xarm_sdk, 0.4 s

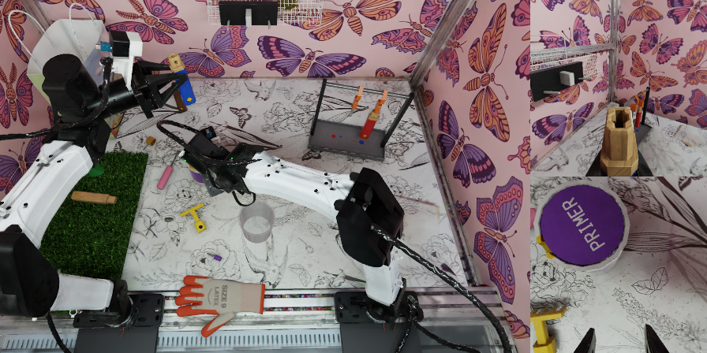R 301 64 128, 49 14 -86, 40 -92 7, 36. L 381 130 388, 43 -90 4, -90 -43 6, 20. Camera -93 -21 849, 47 -2 -88, -2 -100 2
right.set_servo_cartesian([301.2, 63.6, 128.4, 175.0, -30.5, 25.9])
right.set_gripper_position(330)
left.set_servo_cartesian([381.2, 130.1, 387.5, 55.2, -85.6, 60.2])
left.set_gripper_position(183)

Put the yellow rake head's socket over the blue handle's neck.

right.set_servo_cartesian([259.1, 101.2, 97.9, 177.7, -20.6, 28.0])
right.set_gripper_position(334)
left.set_servo_cartesian([381.2, 130.1, 387.5, 54.2, -85.7, 61.1])
left.set_gripper_position(73)
